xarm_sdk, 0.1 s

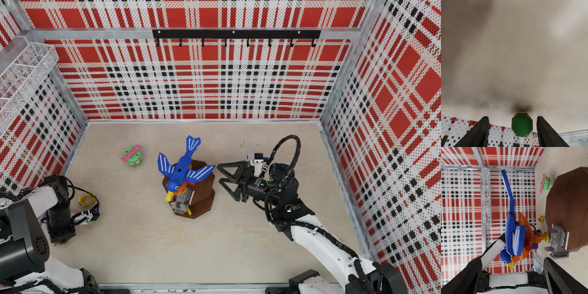R 283 -74 257, 47 88 -9, -3 -9 -100, 68. L 197 467 22, -15 34 -93, -86 -51 -5, 49. Camera -124 -61 876, 64 -1 -77, -1 -100 1
right.set_servo_cartesian([282.8, -74.3, 256.9, -95.3, -0.6, -27.9])
right.set_gripper_position(633)
left.set_servo_cartesian([196.8, 466.6, 22.3, -176.8, 21.7, -58.2])
left.set_gripper_position(453)

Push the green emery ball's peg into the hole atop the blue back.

right.set_servo_cartesian([282.8, -74.2, 257.0, -95.2, -0.7, -27.9])
right.set_gripper_position(632)
left.set_servo_cartesian([186.5, 461.8, 19.3, -179.6, 22.1, -59.3])
left.set_gripper_position(456)
